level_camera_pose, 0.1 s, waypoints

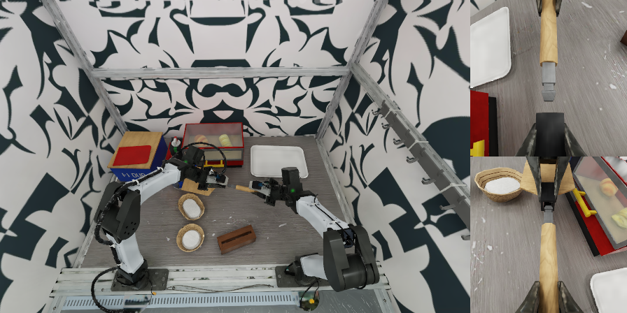R 85 757 424, -76 53 38, 22 -34 91, 19. L -63 765 462, 73 69 6, -23 32 -92, 24. Camera 884, 0 78 63, 100 0 0
R521689356424553538522466591019 L484691365573569506477532408024

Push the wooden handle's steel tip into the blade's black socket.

R521689356424553538523466591000 L484689365574567506477533408000
